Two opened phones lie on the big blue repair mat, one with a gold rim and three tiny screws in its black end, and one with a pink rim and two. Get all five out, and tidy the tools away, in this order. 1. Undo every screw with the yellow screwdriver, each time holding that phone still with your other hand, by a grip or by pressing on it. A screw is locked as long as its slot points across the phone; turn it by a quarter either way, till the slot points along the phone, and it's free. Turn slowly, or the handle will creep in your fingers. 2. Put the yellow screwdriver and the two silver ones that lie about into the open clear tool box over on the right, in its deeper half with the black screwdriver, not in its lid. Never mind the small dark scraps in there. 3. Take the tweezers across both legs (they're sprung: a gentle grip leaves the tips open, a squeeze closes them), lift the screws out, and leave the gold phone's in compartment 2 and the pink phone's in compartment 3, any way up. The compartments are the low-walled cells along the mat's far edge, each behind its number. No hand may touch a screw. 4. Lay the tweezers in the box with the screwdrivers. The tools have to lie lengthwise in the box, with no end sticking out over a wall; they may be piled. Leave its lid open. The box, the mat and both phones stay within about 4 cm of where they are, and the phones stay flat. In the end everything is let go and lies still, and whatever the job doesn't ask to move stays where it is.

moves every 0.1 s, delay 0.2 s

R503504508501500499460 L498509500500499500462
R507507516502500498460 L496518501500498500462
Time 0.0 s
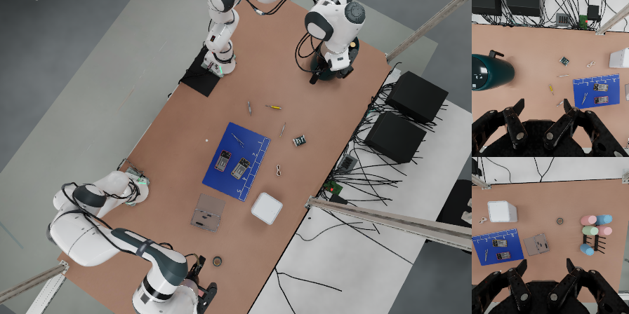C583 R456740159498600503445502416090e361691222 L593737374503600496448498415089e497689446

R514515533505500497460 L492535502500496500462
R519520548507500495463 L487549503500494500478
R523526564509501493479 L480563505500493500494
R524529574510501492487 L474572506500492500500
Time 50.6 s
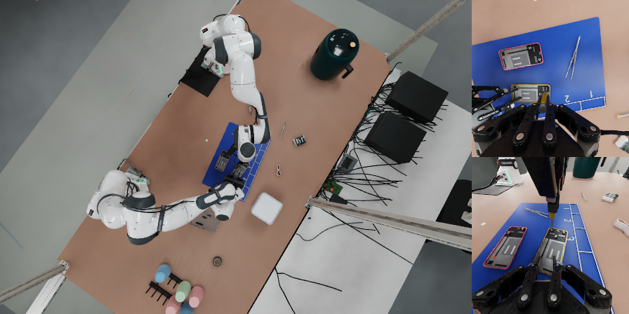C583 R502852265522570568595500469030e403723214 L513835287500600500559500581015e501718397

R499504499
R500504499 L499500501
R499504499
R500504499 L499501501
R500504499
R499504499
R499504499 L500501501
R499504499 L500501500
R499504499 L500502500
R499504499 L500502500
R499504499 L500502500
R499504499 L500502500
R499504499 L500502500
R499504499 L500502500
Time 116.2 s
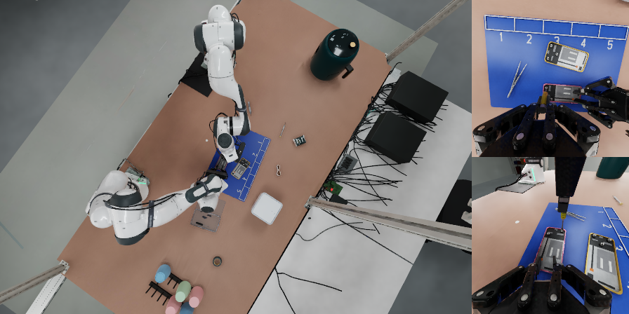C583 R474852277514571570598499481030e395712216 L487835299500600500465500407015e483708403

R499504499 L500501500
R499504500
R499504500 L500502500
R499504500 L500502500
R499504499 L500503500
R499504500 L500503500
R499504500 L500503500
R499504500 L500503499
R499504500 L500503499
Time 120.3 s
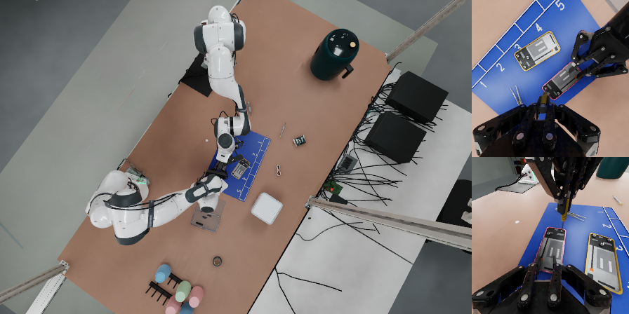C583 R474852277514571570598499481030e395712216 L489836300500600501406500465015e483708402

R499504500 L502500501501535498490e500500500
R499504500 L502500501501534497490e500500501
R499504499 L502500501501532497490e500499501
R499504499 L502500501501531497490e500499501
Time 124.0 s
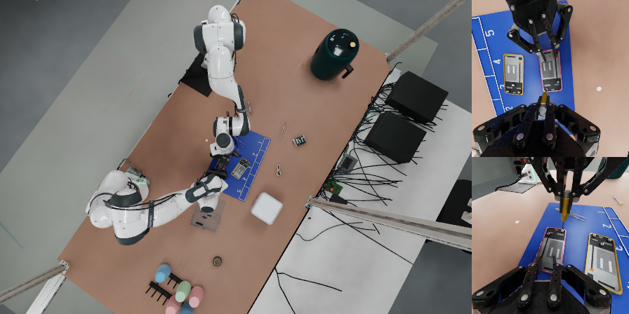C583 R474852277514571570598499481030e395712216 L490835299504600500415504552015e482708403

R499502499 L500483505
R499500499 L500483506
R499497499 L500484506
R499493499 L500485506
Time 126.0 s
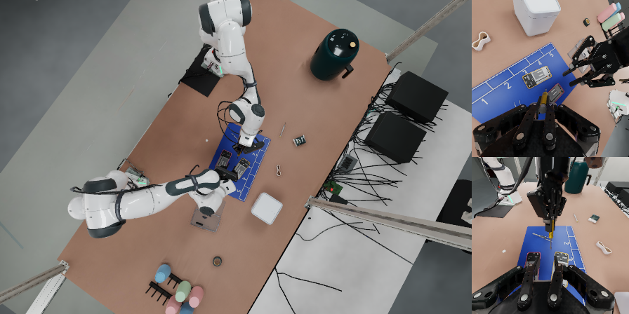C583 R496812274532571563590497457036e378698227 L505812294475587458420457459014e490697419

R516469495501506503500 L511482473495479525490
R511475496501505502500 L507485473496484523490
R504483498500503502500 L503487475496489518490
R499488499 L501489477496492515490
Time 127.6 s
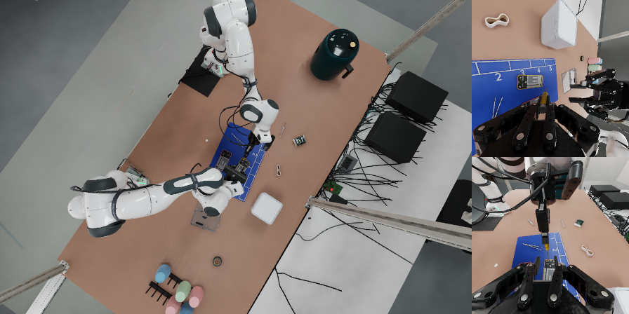C583 R507800273538570560585499447036e378698228 L513807289466574442461433437014e494698418

R494493499 L495492485496501504490
R494493499 L496493487497502503490
R494493499 L497495489497502503490
R494494499 L498495490497502503490
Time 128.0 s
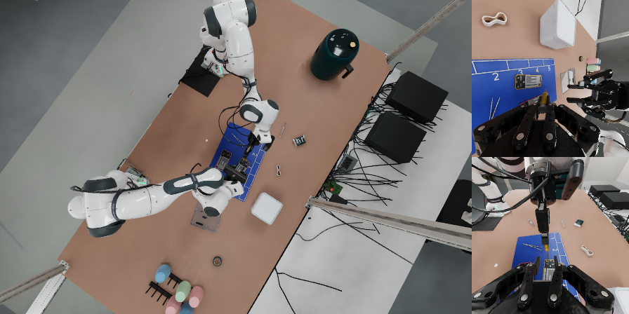C583 R507800273538571560585499447036e378697228 L513807287466573441462432437014e494698418

R495496499 L498496491498501502490
R495499499 L498495491498501502490
R496502499 L498495491497501502490
R496504499 L498495491498501502490
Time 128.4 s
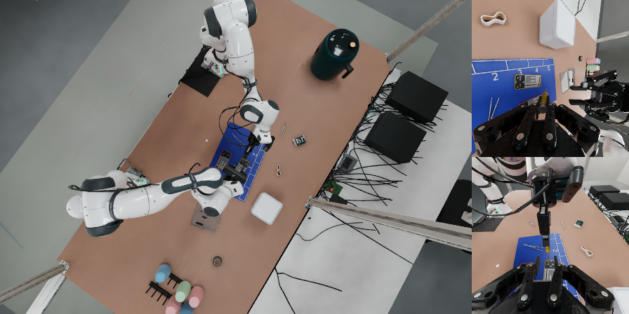C583 R507797273538571560585499447036e377697229 L513807287465573441462431438014e494698418

R496505499 L497495491498501502490
R496505499 L497495491498502502490
R496505499 L497496491498502502490
R497504499 L497496491498502502490
R498502499 L498496491498501502490
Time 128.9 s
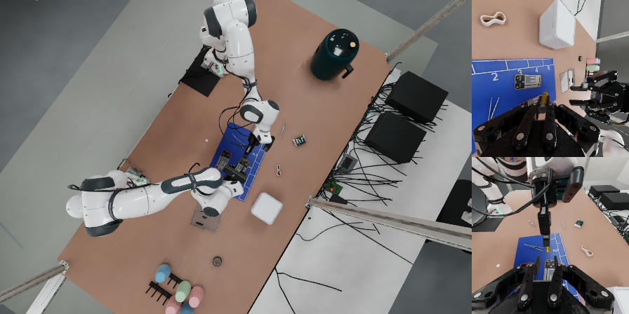C583 R506797273537571560585500447036e377697229 L513806287465573441463431438014e494698418

L498496492498501502490
L498496492498501502490
L498496492498501502490
L498496492498501502490
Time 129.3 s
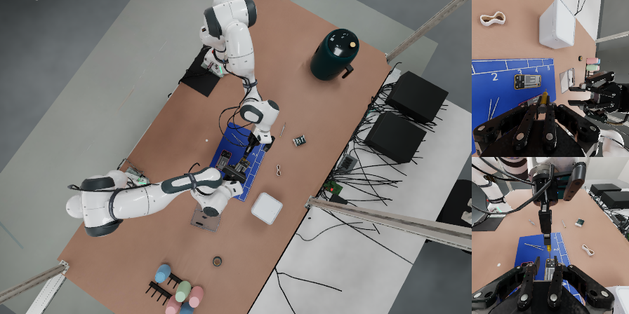C583 R506798273537571560585500447036e377697229 L513806287465573441463431438014e494698418

L498496492498501502490
L498496492498501502490
L499498494
L500499496
L500500498
hold
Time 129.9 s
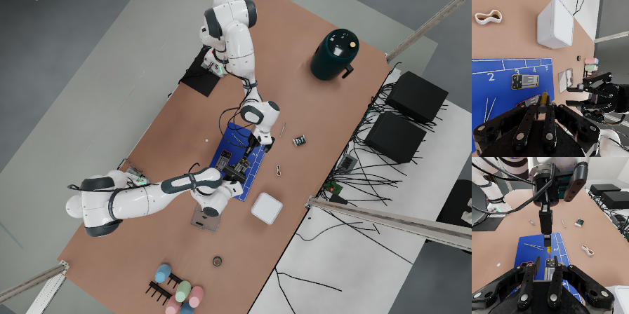C583 R506798273537571560585500447036e376697229 L512805285464571440464430438014e495699417

hold
hold
R505503504
R510506507
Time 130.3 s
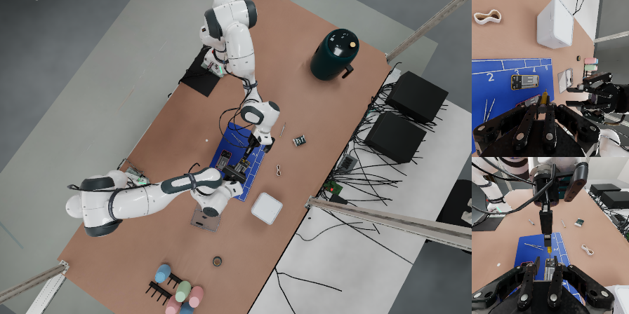C583 R506798272537571560585500447036e376697229 L512806285463571440464430439014e495699417

R514513513
R518520518
R522526523
R524529525
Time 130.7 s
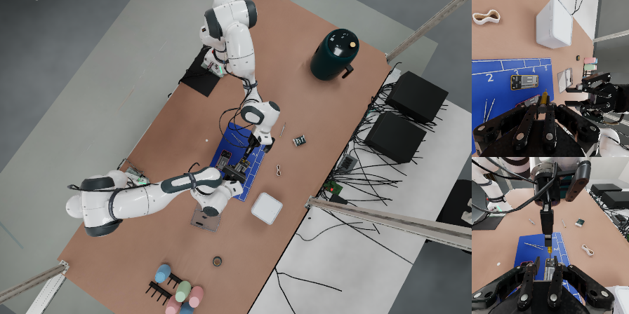C583 R506799273537572559585499448036e377697229 L512805285463571440463430439014e495699417

R524523522
R523517517
R521512512503501500500
R519508509
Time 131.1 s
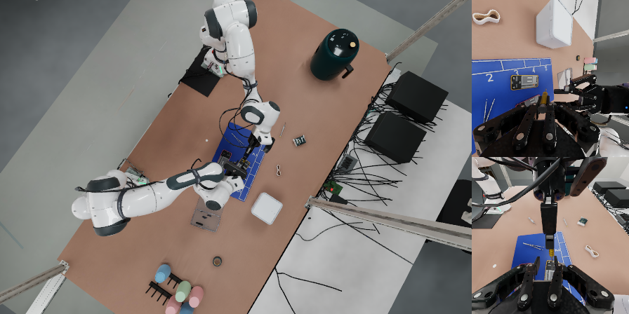C583 R507805278536572559586499449036e382699228 L512805285463571440463430439014e495699417

R518508509
R517508510
R516508510
R515507509
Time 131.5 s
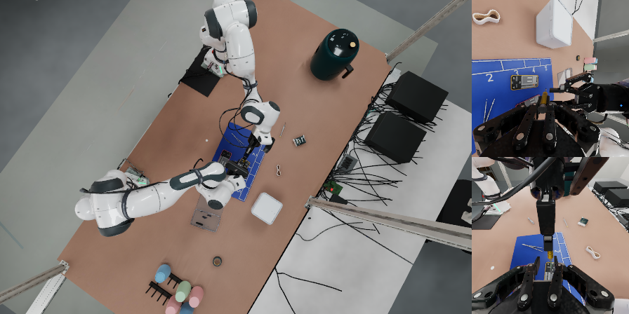C583 R509807279536572560586500449036e384701228 L512805285463571440463430439014e495699417

R515507508
R514506507
R514506506
R514506506
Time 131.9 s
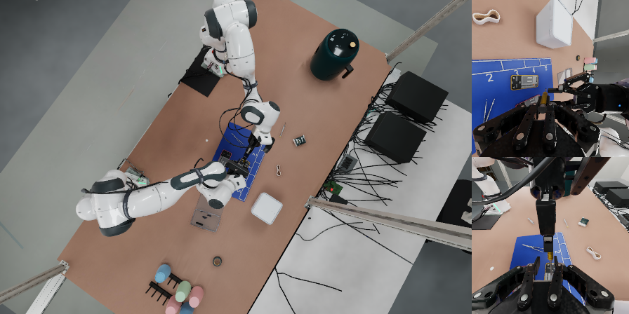C583 R509807280536572560586500449036e385702228 L512805285463571440463430439014e495699417

R514506506
R514506506
R512506506
R509505505
R505503503
R503500501
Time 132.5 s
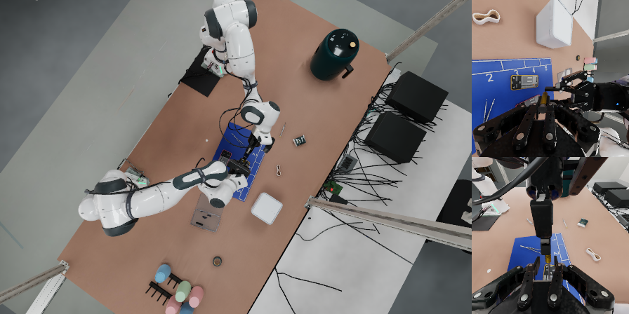C583 R512808281537571560586500448036e387703227 L512805285463571440463430439014e495699417

R501498500
R500498499
hold
hold
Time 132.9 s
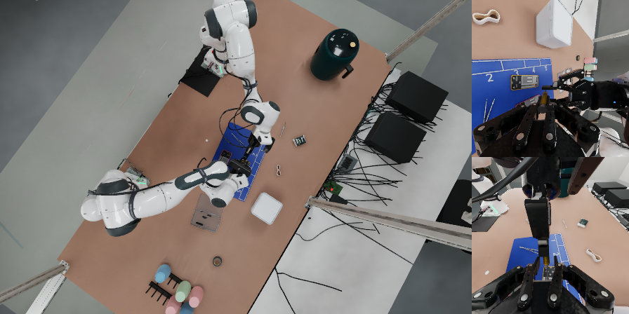C583 R513809282537570561585500448036e388704227 L512805285463571440463430439014e495699417

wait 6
R499499500499500500464
R499499500499500500464
R499499500500500500464
R499499499500500500480
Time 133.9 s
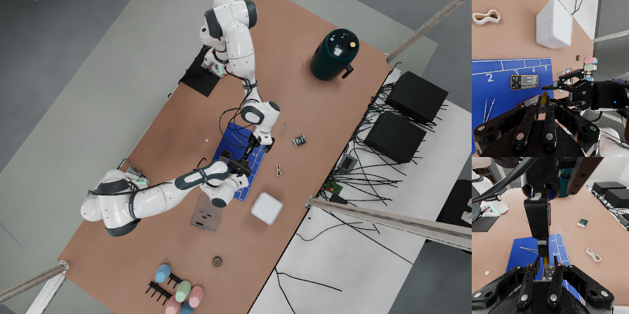C583 R513809282537571561585500448028e388704227 L512805285463571440463430439014e495699417

R499499499500500500486
R499499499500500500486
R499499499500500500486
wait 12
L499500501500500500521
L499500501500500500521
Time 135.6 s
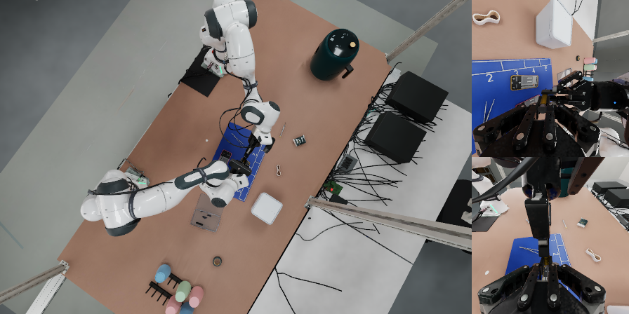C583 R513809282537571560585500448014e388704227 L512805285463571440463429439014e495699417

L499501501500500500521
L500501501500500500514
R498499503
R498499504 L502501501
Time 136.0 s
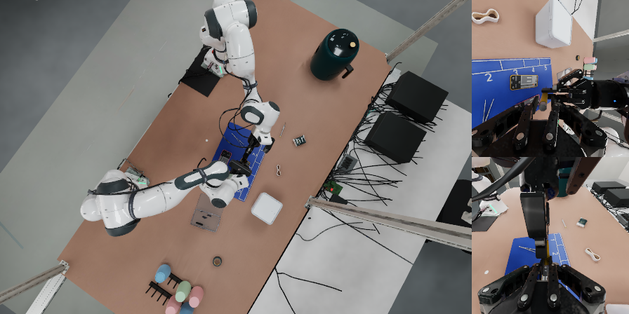C583 R513809281537571560585500448014e388704227 L512805285463571440463429440035e495699417

R498499504 L503501501
R498499504 L503501501
R498500503 L503501501
R498500503 L503501501
R499500502 L503501501
R499500502 L503501501
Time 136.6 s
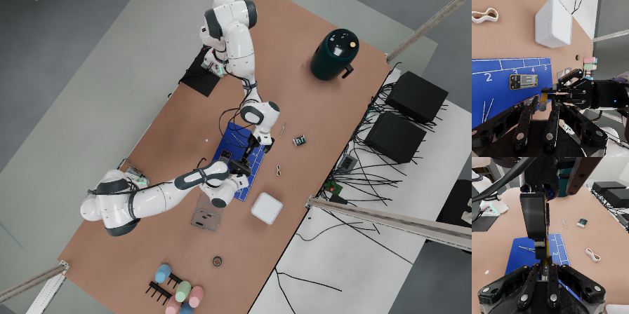C583 R513809281537571560585500448014e388704227 L512805285463571440463429440035e495699417

L504498504
L506495506
L508489511
L509484515
L511475522
L512470529
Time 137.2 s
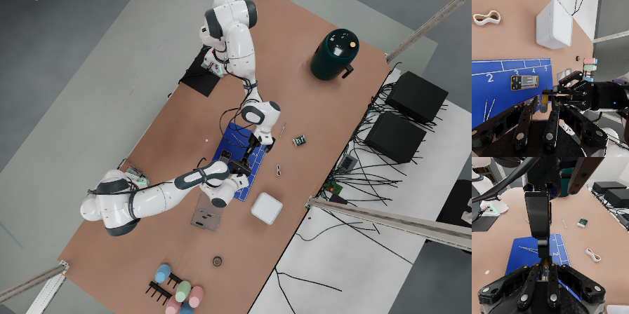C583 R513809282537571560585500448014e388704227 L513805285463571440464429439035e495699417

R494501492500503503490 L509479536502503496516
R490503484499505505490 L504491541504505493516
R479506468498510511490 L501506553506508489516
R471508454497513515490 L500516562508511485500
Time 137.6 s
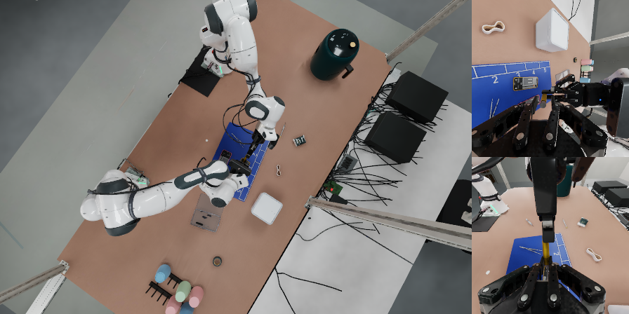C583 R512809282536571560585501447014e388704227 L518799289463570439463429441041e495696422

R460510439495517519490 L502524576510515481500
R453512429493519522490 L505527586511517477500
R448513425492521523490 L506527591511519476500
R446514424492522523490 L506526593511520476500
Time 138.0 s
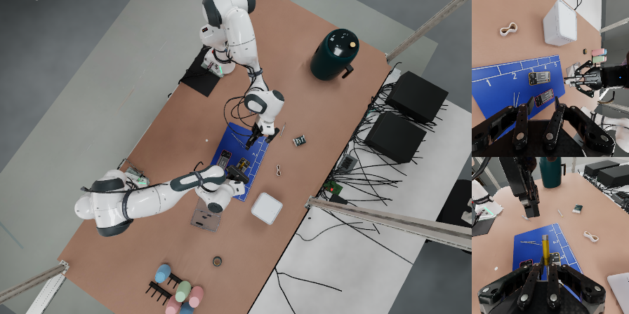C583 R505812270534577554575513435014e383700228 L518805304467579449447439441051e493693428

R446514425491523522490 L505525593512521477500
R446515426491524521490 L505525592512522478500
R447515427490524520490 L506525591512523479500
R447515427490525519490 L507525589512523480500
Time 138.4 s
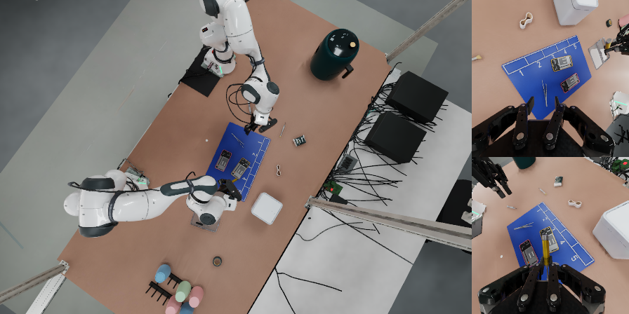C583 R491816247526587542553524418014e374695229 L521815329476591467424461448051e490690438

R448514427489525518490 L508526588513524481500
R448514427488526517490 L508527586513524482500
R449514427488526516490 L506532572512523485500
R449513428487526515490 L504536557511521487500
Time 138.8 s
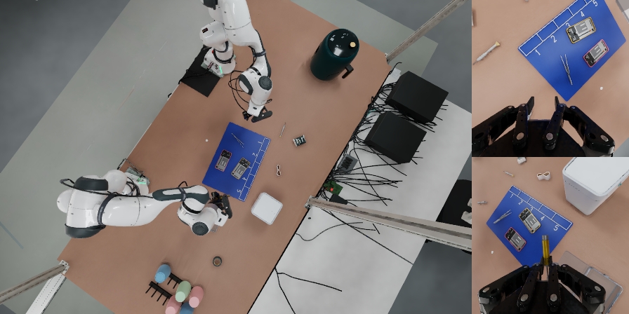C583 R476820225517594528523524406014e367693228 L523826354487598487408483464051e488688446

R450513428487526514490 L502537535507515490500
R450513428486526513490 L501538517503510493500
R457521438487523511490 L501533505501505495500
R465529448488520509490 L502529500500503497500
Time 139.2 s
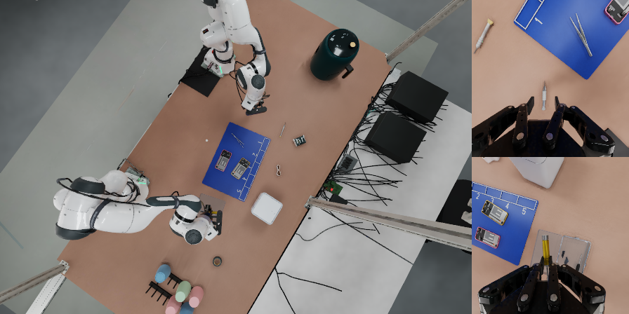C583 R461825203508599513491514401014e363691227 L524836371497600500402497480051e487688447

R480536467491512505490 L502518499500502497500
R493541481494506502490 L503509498500502498500
R502539491496501501490 L503502497499502497500
R506535493497499501490 L503498495499502497500
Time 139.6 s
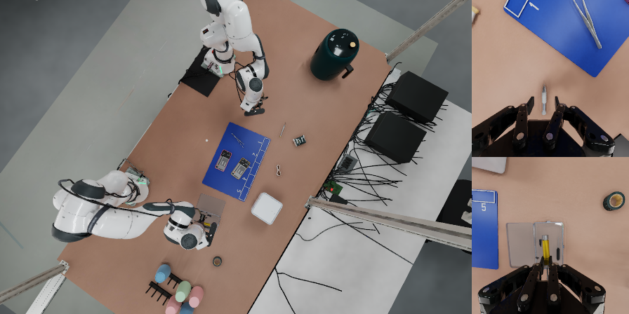C583 R449832190501600503469503405014e363691225 L524844373498600501402498483051e490689440

R508524493498498500490 L503498496499502497500
R509515493498497500490 L503498496499501498500
R509509492497497500490 L503498497
R509505492497497499490 L502499497
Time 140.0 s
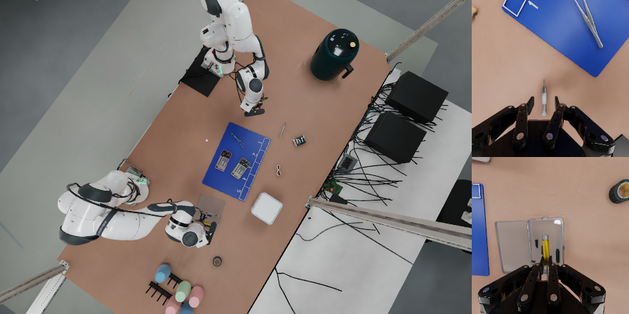C583 R447840189499600502467502406014e367693222 L524845373498600501401498483051e491689439

R510505492497497499490 L502499498
R509505492497497500490 L502499498
R509505492497497500490 L502499498
R509505492497497500490 L502499498
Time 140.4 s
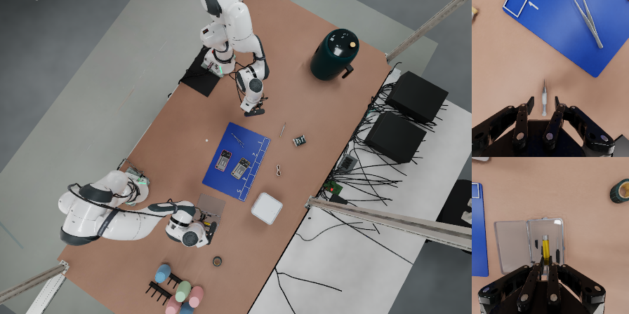C583 R447840189500600502467502406014e368694222 L524845373498600501401498483051e491689439

R509505492497497500490 L502499498
R509505493497497500490 L502499498
R509505493498498500490 L501499498
R509505493498498500490
R509505493498498500490
R509505493498498500490
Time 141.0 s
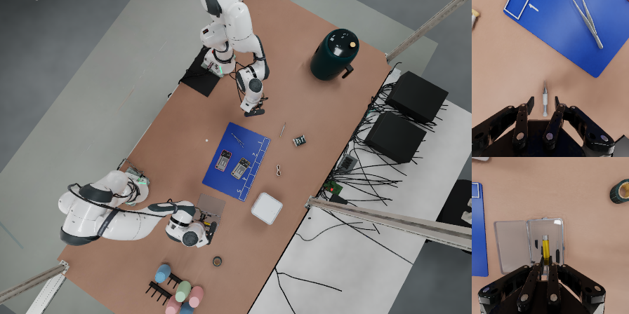C583 R447840189500600502467502406014e368694222 L524845372499600501401499484051e491689439

R509505493498498500490
R508506493498498500490
R506506495
R504505496
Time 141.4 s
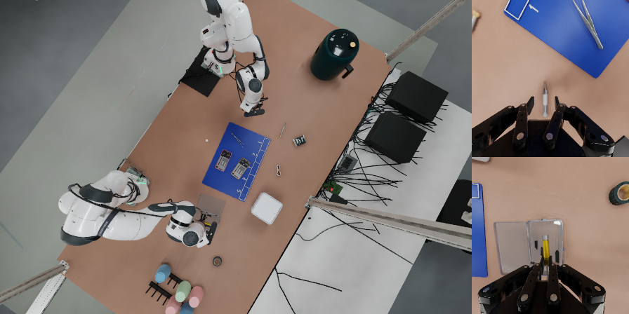C583 R448840189500600501468501405014e368694222 L524845372499600501401499484051e491689439

R502503497
R502502497
R501501498
R501501498
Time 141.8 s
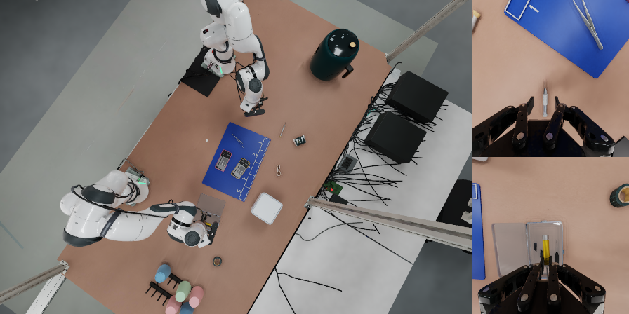C583 R449841188499600501468501405014e369694221 L524845372500600500401500484051e491689439

R501501498
R501501498
R501501498
R501501498
R501501499
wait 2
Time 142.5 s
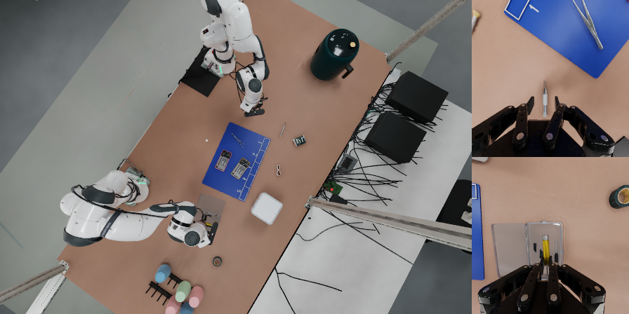C583 R450841188500600500469500405014e370695221 L524845372500600501401500484051e491689439

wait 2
R500503500 L501503502500501499482
R500507500 L501507503500501499482
R500514500 L500513503500500500482
R499520500 L500519502
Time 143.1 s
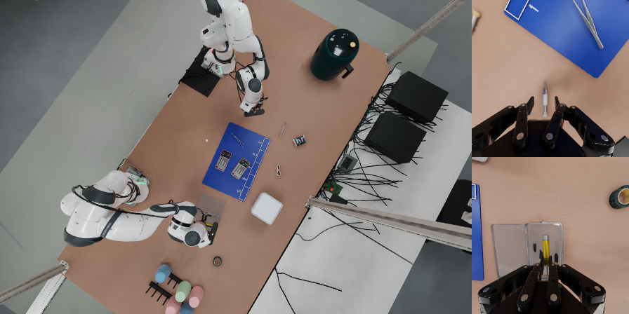C583 R450842188500600500469500405014e370695220 L524845372500600500401500484044e491689439

R499525500 L500523501
R499527500 L501526500
R499523501 L501524499
R500519501 L501522498
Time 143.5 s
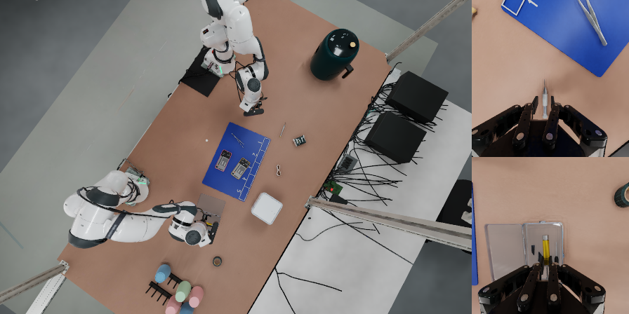C583 R450848187500600500469500405014e374697218 L524849373501600500401500484033e493690436

R501511500 L502516497
R501506500 L503511496
R501502500 L503507495
R500501501 L503506495
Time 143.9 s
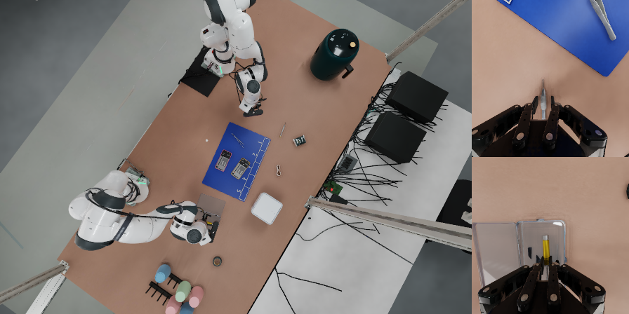C583 R449853187500600501469500405014e377699216 L524853374500600500401500484033e495692432

L503505495
L503505496
L503505496
L503505496
L503504496
L503504496
L503504496
L503504497
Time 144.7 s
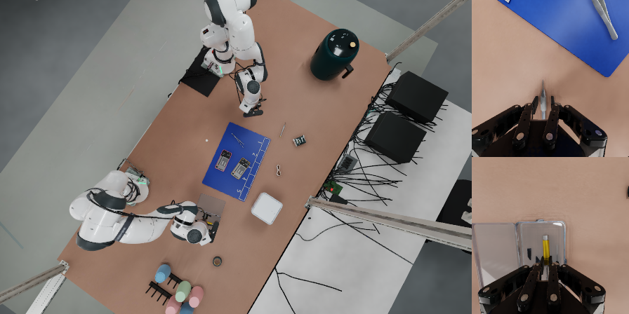C583 R450853187500600500469500405014e378700216 L524854374500600500401500484033e495693431

L502503497
L502503497
L502503497
L502503497
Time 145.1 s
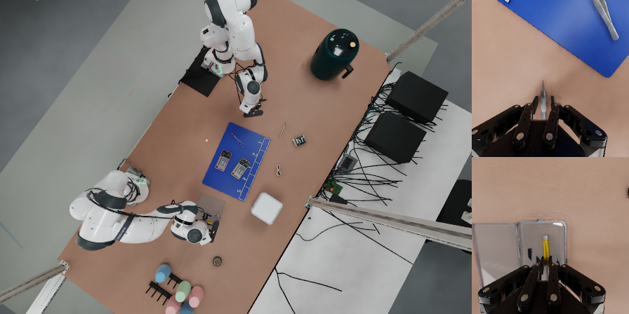C583 R450854187500600500469500405014e378700216 L524855373500600500401500484033e496693430

L502503497
L502503497
L502503498
L502502499
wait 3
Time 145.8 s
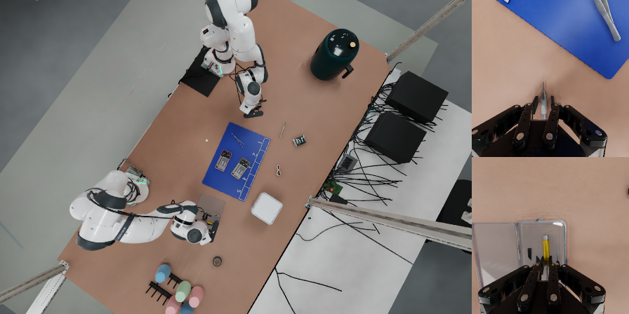C583 R450854188500600500469500405014e378700216 L524855373500600500401500484033e496693429

hold
R500499500500500500514 L500499501500500500466
R500499500500500500512 L500499500500500500466
R500499500500500500512 L499499500500500500467
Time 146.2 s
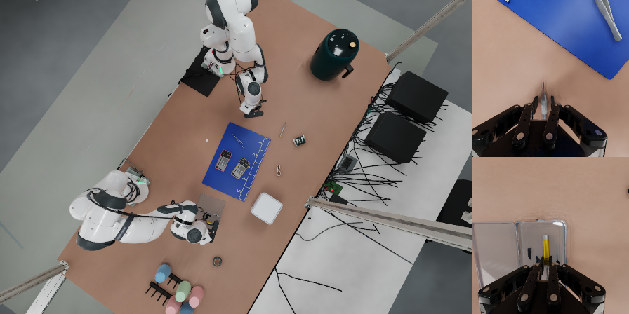C583 R450854188500600500469500405014e378700216 L525855373500600501401500484033e496693429

R500499500500500500505 L499499500500500500482
L499499500500500500486
L499499500500501500486
L499499500500501500486
